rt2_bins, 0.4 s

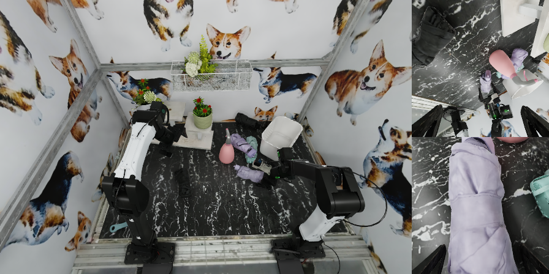R 324 -215 28, 25 51 -82, 89 -46 -2, 90. L 368 175 259, 18 -46 -87, 82 -42 39, 91. Camera -127 66 901, 65 0 -76, -3 -100 -2

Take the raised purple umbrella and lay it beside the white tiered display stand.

0 128 128 128 128 128 128 11 128 128 128 128 128 128 0
